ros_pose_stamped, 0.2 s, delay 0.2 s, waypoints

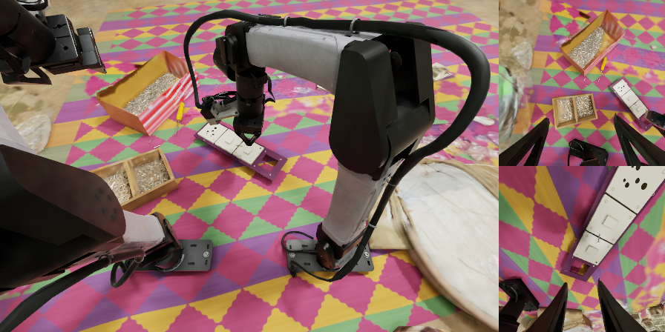R 275 -1 131, -1 0 -100, 99 -11 -1, 39. L 252 314 329, 51 16 -85, 33 -94 2, 87. Camera -89 3 560, 53 -1 -85, 0 -100 1
right_pose: {position: {x: 0.2754, y: -0.0008, z: 0.1308}, orientation: {x: -0.747, y: -0.665, z: 0.002, w: 0.003}}
right_gripper: {position: 0.0391}
left_pose: {position: {x: 0.2515, y: 0.3138, z: 0.3291}, orientation: {x: -0.947, y: -0.163, z: -0.274, w: 0.038}}
left_gripper: {position: 0.0871}

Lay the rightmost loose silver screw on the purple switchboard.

finished: true
